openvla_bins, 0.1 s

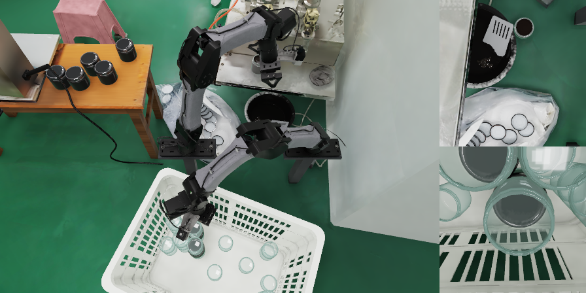R -80 247 1058, -4 51 86, -90 -40 19, 73. L 187 -257 1054, 26 45 86, -1 89 -46, 91. Camera 1302, 0 -46 -89

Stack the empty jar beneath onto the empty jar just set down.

128 128 128 127 128 128 204 128 128 128 128 128 128 255
